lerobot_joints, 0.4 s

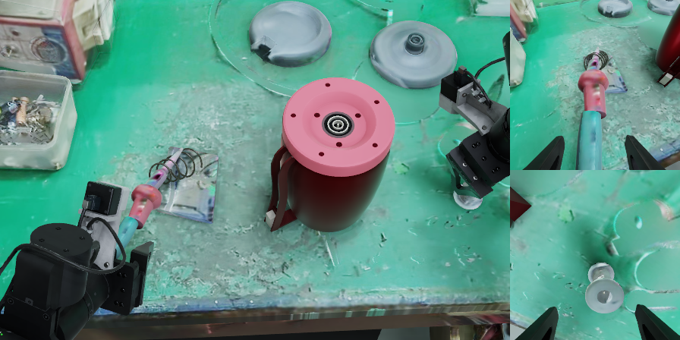R joints 1 131 121 -69 -5 -32, 489 -283 84, 17 10 -98, 55 -84 1, 76. L joints -23 80 36 10 -4 -4, 369 175 107, 79 -24 -56, -29 -96 0, 60. Camera -2 3 855, 54 2 -84, 1 -100 -1
{"right_j1.pos": 1.1, "right_j2.pos": 131.1, "right_j3.pos": 120.7, "right_j4.pos": -68.9, "right_j5.pos": -5.2, "right_j6.pos": -32.0, "right_grip.pos": 83, "left_j1.pos": -22.7, "left_j2.pos": 80.2, "left_j3.pos": 35.9, "left_j4.pos": 10.4, "left_j5.pos": -4.4, "left_j6.pos": -3.6, "left_grip.pos": 65}

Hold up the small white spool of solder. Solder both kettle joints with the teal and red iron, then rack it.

{"right_j1.pos": 0.1, "right_j2.pos": 131.3, "right_j3.pos": 115.7, "right_j4.pos": -62.3, "right_j5.pos": -7.2, "right_j6.pos": -32.1, "right_grip.pos": 81, "left_j1.pos": -21.5, "left_j2.pos": 82.4, "left_j3.pos": 37.0, "left_j4.pos": 12.9, "left_j5.pos": -3.0, "left_j6.pos": -3.0, "left_grip.pos": 63}
